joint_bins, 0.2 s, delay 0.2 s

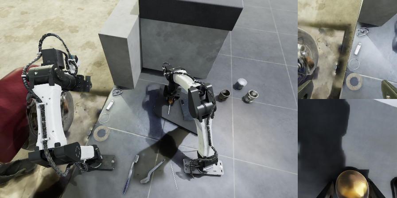R joints 22 130 103 -64 0 32, 400 -121 33, -2 0 -100, -18 -98 0, 47. L joints 13 76 99 -83 6 12, 272 327 327, 50 1 -86, 0 -100 0, 94. Camera -144 -11 906, 52 3 -85, 5 -100 -1

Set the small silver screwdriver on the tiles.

128 125 137 116 128 129 42 128 128 128 128 128 128 255
